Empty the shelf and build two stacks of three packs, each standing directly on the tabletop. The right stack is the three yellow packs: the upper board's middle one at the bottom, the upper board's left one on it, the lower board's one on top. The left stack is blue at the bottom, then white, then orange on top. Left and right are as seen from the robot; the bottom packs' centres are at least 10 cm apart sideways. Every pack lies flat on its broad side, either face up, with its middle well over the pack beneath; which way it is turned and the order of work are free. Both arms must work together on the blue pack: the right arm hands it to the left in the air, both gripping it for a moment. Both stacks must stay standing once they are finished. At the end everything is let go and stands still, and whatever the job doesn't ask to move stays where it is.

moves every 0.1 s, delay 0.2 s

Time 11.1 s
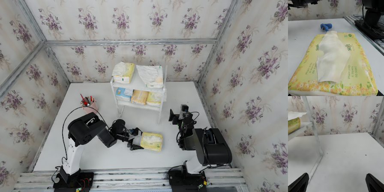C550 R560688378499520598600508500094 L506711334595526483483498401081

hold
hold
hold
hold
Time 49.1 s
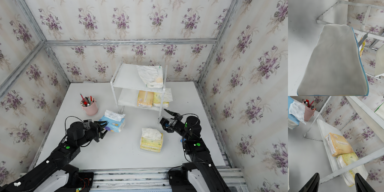C550 R530663352439520577552437558055 L451688346560541569508412546039

R524508515481498518490 L491517514504490498500
R522501520485496517490 L494510510504493499500
R521499523487496517490 L495511507503495500500
R519500527488495516490 L496507505502496500500
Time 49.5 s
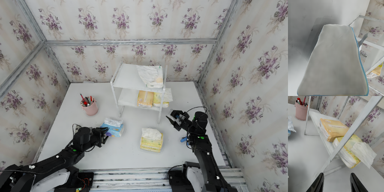C550 R540669358439527575563459566042 L449701346553548570506415553039

R517500529488494515490 L496503505502497500500
R516497532490493513490 L497496506502497500500
R515499532490493513490 L497497505502497500500
R511504535488493513490 L497499504
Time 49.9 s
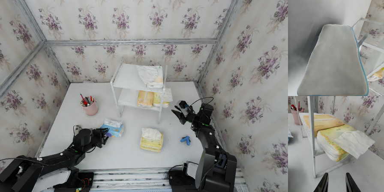C550 R549671369435530570567481571027 L448704347552547571505415552039

R507509539487493513490 L497499504
R497507533490494510491 L497501503
R489505524493495507493 L498501502
R487501508496496505495 L498500501
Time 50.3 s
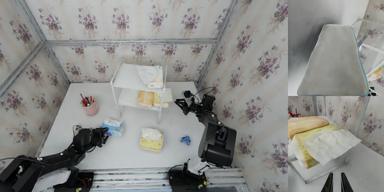C550 R555673384429530564566495575012 L448704347551546573504414551039

R489498503498497503495
R494498500
R496499499
R496499499
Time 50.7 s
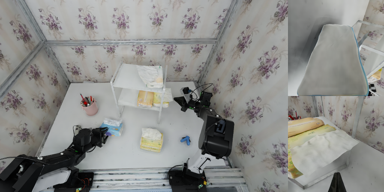C550 R553674389427530561564502576000 L448704348550546573503414551039

R496499499
R496499499
R497499499
hold
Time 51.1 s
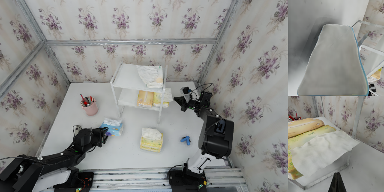C550 R553674389426530561564502577000 L448703348550546574503414551039

hold
hold
hold
hold
